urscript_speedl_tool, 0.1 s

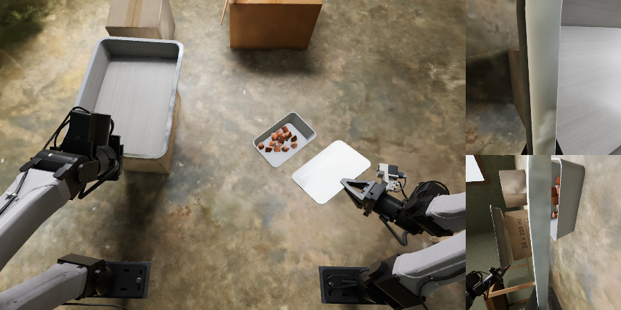R 303 736 191, -72 31 62, 19 95 -24, 6. L -298 646 247, -12 88 47, 8 -46 89, 9. Camera 879, -1 94 35, 100 1 0

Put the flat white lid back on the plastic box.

speedl(in_tool([0.000, 0.000, 0.000, 0.00, 0.00, 0.00]), a=5) # right
rq_move(255) # right
speedl(in_tool([-0.005, -0.003, 0.050, -0.12, 0.06, 0.00]), a=5) # left
rq_move(255) # left
